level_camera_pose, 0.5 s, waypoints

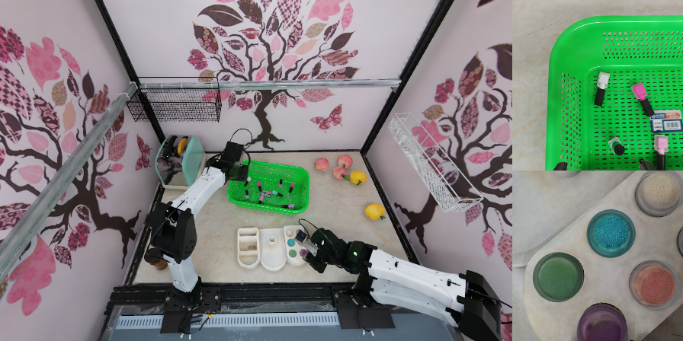R 190 825 267, -39 87 30, 59 -2 80, 37. L -80 700 577, 14 80 59, 98 -1 -22, 43. Camera 887, -1 76 64, 100 1 0
R547706317461587530559498580037 L480675394514580559598499478043

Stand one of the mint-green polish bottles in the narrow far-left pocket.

R546688325460591514533499594036 L487694393505599513593500462029
